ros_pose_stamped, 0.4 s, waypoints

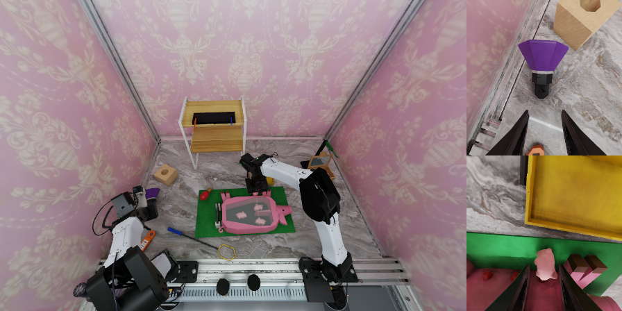R 334 -48 35, 0 -1 -100, 14 -99 1, 45. L 226 449 67, 52 18 -83, 33 -94 0, 49. Camera -51 64 797, 63 0 -77, 0 -100 0
right_pose: {position: {x: 0.3335, y: -0.0478, z: 0.0354}, orientation: {x: 0.998, y: 0.069, z: 0.001, w: 0.007}}
right_gripper: {position: 0.0455}
left_pose: {position: {x: 0.2259, y: 0.4490, z: 0.0670}, orientation: {x: -0.944, y: -0.162, z: -0.284, w: 0.048}}
left_gripper: {position: 0.0491}

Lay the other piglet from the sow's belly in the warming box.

right_pose: {position: {x: 0.3335, y: -0.0498, z: 0.0214}, orientation: {x: 0.998, y: 0.065, z: 0.002, w: 0.001}}
right_gripper: {position: 0.0409}
left_pose: {position: {x: 0.2261, y: 0.4488, z: 0.0675}, orientation: {x: -0.944, y: -0.162, z: -0.285, w: 0.048}}
left_gripper: {position: 0.0495}
